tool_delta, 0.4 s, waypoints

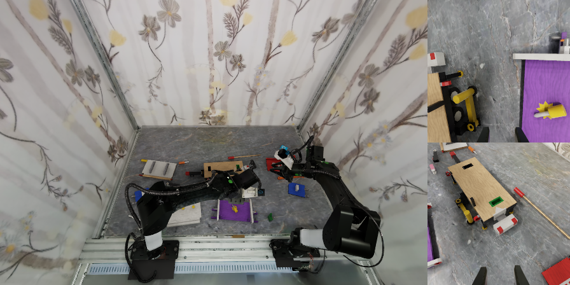R 295 717 438, -72 57 40, 49 -1 87, 24. L 129 775 338, 30 90 30, -7 34 -94, 23. Camera 893, 1 77 64, 100 -1 0

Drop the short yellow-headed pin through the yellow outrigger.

R500500500500500500499 L502548489478473575504
